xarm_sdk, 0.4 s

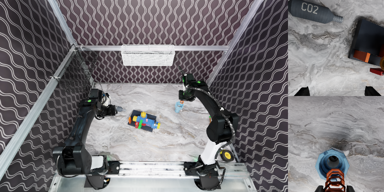R 424 -235 184, 35 -3 -94, -8 -100 0, 25. L 299 271 188, 35 -24 -91, 1 -97 26, 65. Camera -104 45 890, 62 1 -79, 1 -100 0
right.set_servo_cartesian([424.1, -235.0, 184.2, 179.8, -20.3, -4.8])
right.set_gripper_position(229)
left.set_servo_cartesian([299.2, 270.5, 188.2, 164.0, -19.4, 6.0])
left.set_gripper_position(589)

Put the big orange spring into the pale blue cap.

right.set_servo_cartesian([429.2, -227.5, 174.6, 179.8, -20.3, -3.3])
right.set_gripper_position(0)
left.set_servo_cartesian([299.0, 270.5, 188.3, 164.0, -19.5, 6.0])
left.set_gripper_position(594)
